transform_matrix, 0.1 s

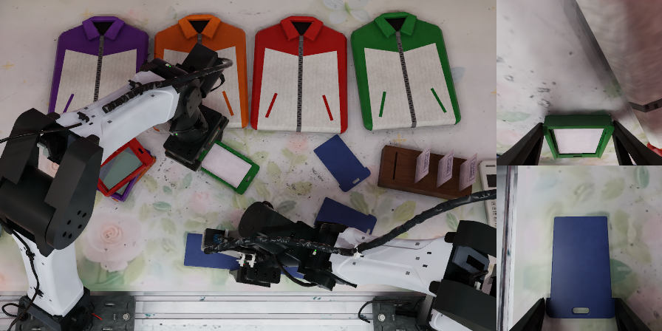R 110 29 14, 5 59 -80, 99 -10 -1, 66. L 300 90 19, -10 -18 -98, 86 -51 0, 66. Camera 1 -2 872, 30 1 -95, 0 -100 -1
right matrix: 0.086 0.995 0.055 0.110 0.799 -0.102 0.593 0.029 0.596 -0.007 -0.803 0.014; gripper: 0.066
left matrix: 0.505 0.857 -0.102 0.300 0.839 -0.515 -0.177 0.090 -0.204 0.003 -0.979 0.019; gripper: 0.066

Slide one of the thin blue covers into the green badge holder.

right matrix: 0.085 0.995 0.055 0.110 0.803 -0.101 0.587 0.028 0.589 -0.006 -0.808 0.031; gripper: 0.058
left matrix: 0.506 0.857 -0.103 0.301 0.838 -0.516 -0.177 0.090 -0.205 0.003 -0.979 0.019; gripper: 0.056
